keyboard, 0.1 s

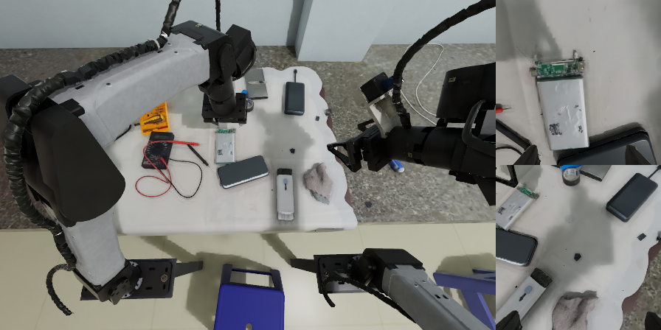R 210 348 226, -40 71 58, 82 1 57, 90. L -51 442 335, 4 98 17, 100 -3 -5, 63. Camera 552, 0 91 42, 100 0 0

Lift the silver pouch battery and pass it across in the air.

R> x1 L> r1 w1 x1
